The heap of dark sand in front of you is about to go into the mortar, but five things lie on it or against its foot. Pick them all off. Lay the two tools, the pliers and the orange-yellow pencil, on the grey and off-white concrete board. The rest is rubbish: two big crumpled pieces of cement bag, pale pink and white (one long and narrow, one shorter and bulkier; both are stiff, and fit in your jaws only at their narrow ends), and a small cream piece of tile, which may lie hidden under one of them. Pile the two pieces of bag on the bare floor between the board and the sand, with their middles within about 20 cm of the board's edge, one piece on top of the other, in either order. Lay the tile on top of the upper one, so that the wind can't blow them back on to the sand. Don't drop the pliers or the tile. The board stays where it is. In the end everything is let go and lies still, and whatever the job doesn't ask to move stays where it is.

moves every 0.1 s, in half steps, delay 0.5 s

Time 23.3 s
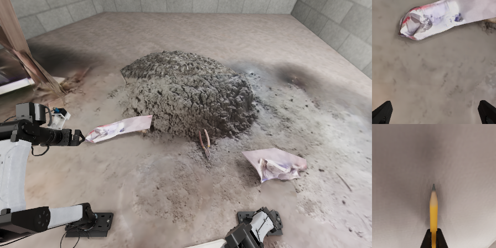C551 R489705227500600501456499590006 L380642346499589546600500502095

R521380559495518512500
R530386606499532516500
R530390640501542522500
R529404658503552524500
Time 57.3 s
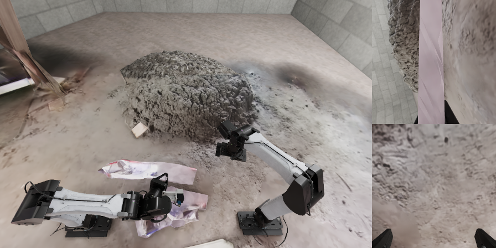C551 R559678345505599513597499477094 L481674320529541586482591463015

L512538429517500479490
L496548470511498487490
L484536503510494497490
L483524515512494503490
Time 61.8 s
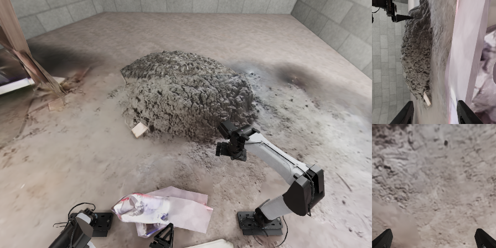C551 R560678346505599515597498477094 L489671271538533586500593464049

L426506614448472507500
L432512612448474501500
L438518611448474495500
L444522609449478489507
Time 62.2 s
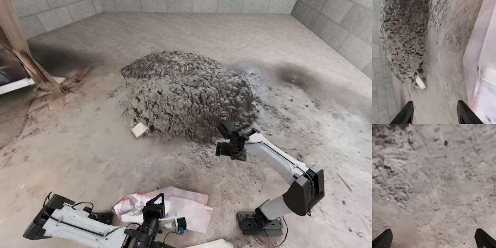C551 R560678346505599515597498477094 L479662294518554582501584445049

L452520612451480481507
L460518614455484472508
L466522614460486466505
L472534615462490464509
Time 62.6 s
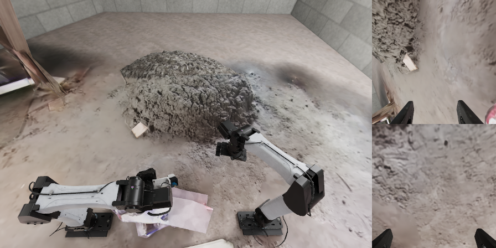C551 R560678346505599515597498477094 L465662319497571571514570430049

L475546619464494464507
L477554621466496462511
L477554621470498458508
L477556619474502455512
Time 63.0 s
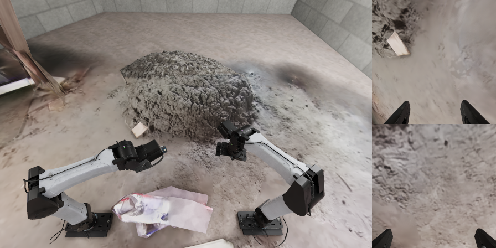C551 R560678346505599515597498477094 L451665341488584552535553423058

L478556617479504453508
L477556619481506451512
L477554621485506451508
L479548619491508453510
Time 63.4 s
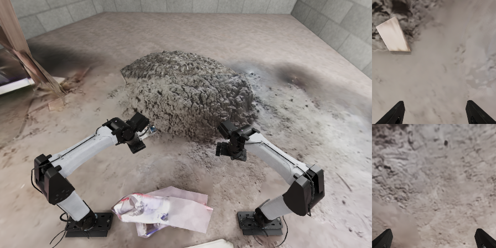C551 R559678346505599515597498477094 L438672363492593535554534423070

L482544611496508458507
L502538578500510468505
L517536549503512476500
L531520518503514482500
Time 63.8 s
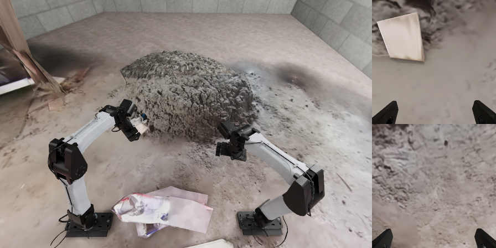C551 R559678346505599515597498477094 L427683385505597523566514426085

L538504510505514484500
L536496508505512486500
L534496506505512486500
L532498506505510488500
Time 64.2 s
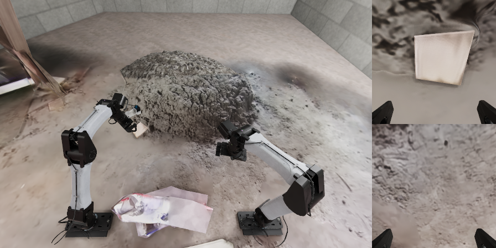C551 R559678346505599515597498477094 L418692403517596522571504429093

L532498506505510488500
L528500504503510490500
L522500499500508492500
L512502499500504496500
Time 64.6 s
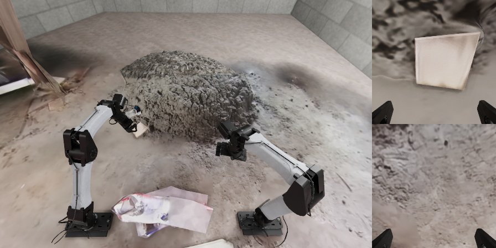C551 R559678346505599515597498477094 L418694404519596521570502428093

L504502498
hold
hold
L498504496
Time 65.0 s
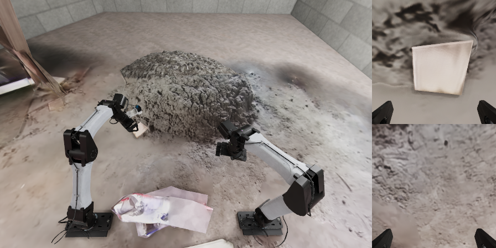C551 R559678346505599515597498477094 L420693405522595523568502427093

L498504496
L498502496
L498502496
hold
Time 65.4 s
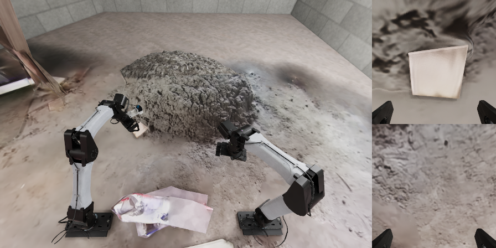C551 R559678346505599515597498477094 L422693405525594523566501425093

hold
L498496500
L498496502
L507506520519494511500
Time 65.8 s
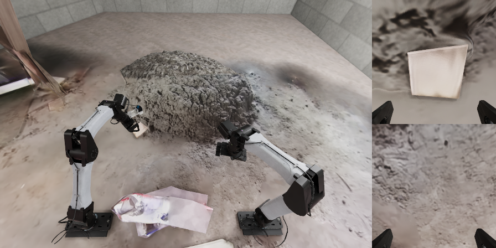C551 R559678346505599515597498477094 L422694405525594523566500425093

L516518541537490522500
L524530531533490520500
L530514532529492512500
L516498533522492503500
L507498526514492501500
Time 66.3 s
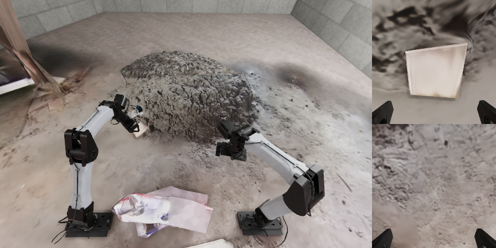C551 R559678346505599515597498477094 L422695405524594522566501425093

L493492526510494499500
L487494521506494500500
L485498513500496498500
L485502511496498498500
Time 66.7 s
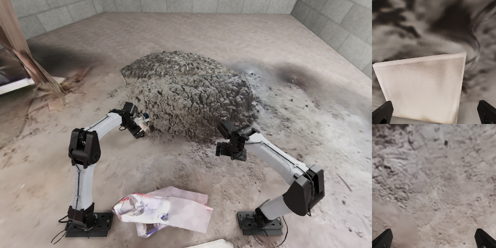C551 R559678346505599515597498477094 L428706404516595527565511425093

L490510503485500489500
L494520496475506483500
L494516508477508481500
L493510520481510481500
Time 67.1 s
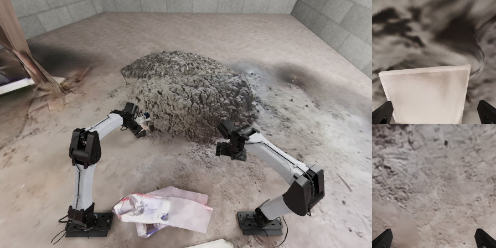C551 R559678346505599515597498477094 L428706406515594531566514426093

L495506514487508485500
L500508500491506489500
L501508486492504496500
L500506492494502496500
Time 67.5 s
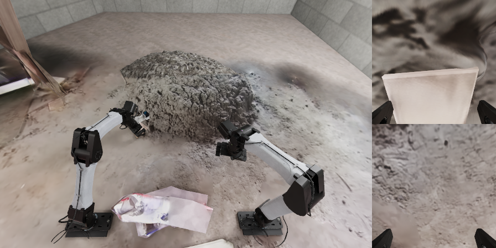C551 R559678346505599515597498477094 L428707407519594527566507426093

L498506494496502498460
L498506494496502498460
L498506496496502498460
L498506496496502498460
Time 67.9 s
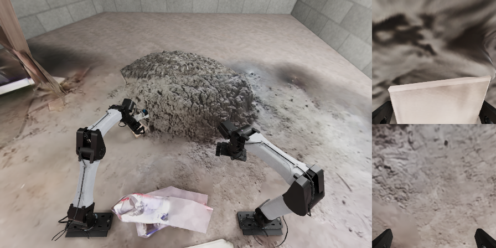C551 R559678346505599515597498477094 L427707410526594521565500424093

L498506498496500498460
L493482490
L487458481
L484430469
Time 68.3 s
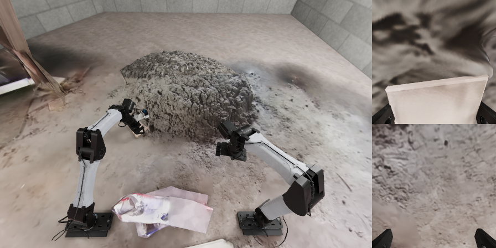C551 R559678346505599515597498477094 L428708410526594521564499423085

L481402453500498498490
L483392449
L490386457510498499490
L497408480514500497490
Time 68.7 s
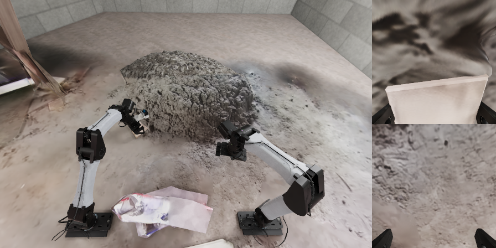C551 R559678346505599515597498477094 L428707409527594520563499423085

L500438492510500499490
L500462498508498498490
L500470500506498498490
L500470502508498498490
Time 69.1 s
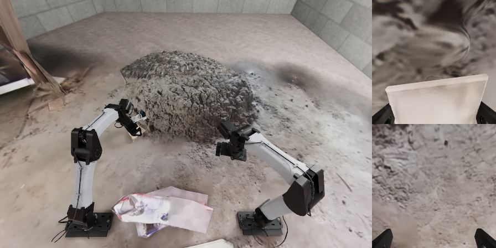C551 R559678346505599515597498477094 L425702401526595514564494423085

L502468504508500498490
L502466504508500498490
L502466508510500499490
L502472506508500498490
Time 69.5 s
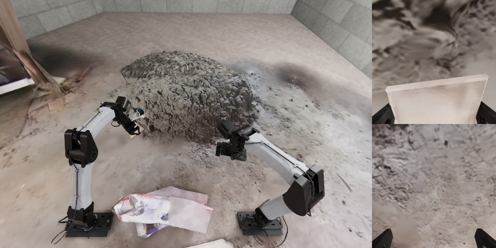C551 R559678346505599515597498477094 L425696399527595516563495423085

L502486506
L500500504
L500508502
L500508502
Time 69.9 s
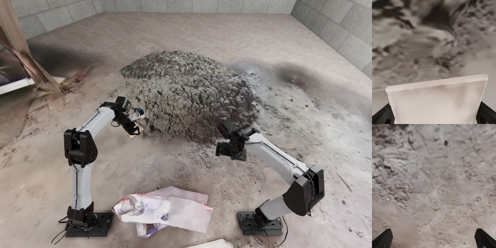C551 R559678346505599515597498477094 L425695399527595516563495423085

L500508502
L500508500
L500508500
L500508500
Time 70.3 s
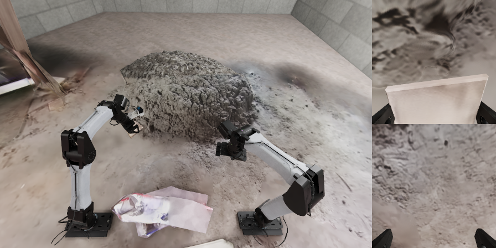C551 R559678346505599515597498477094 L425691399528594519563497423085

L500508500
L500508500
L500508500
L512490471
L521472441496504500490
L536454392492508502490
L552422363492512500490
L561412345492516500490
L559424341488518501490
